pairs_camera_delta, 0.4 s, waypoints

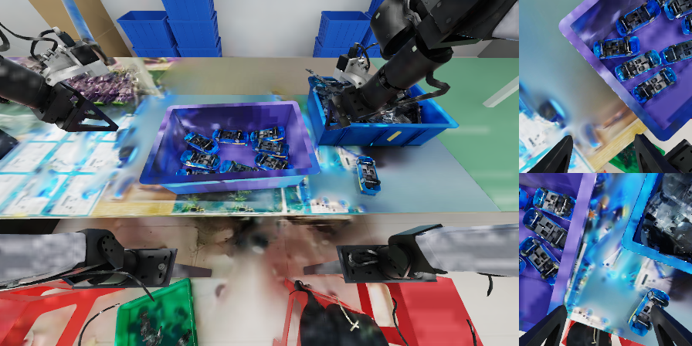R 214 -133 402, -12 21 97, 93 -31 18, 87. L -348 -119 353, 28 19 94, 79 51 -34, 64. Camera 458, 1 -55 -84

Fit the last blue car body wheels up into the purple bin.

R: position x=+115 y=+46 z=+4 rotation rx=-4.9 ry=+13.2 rz=+21.1 grip=+1 | L: position x=+0 y=+0 z=+0 grip=-1
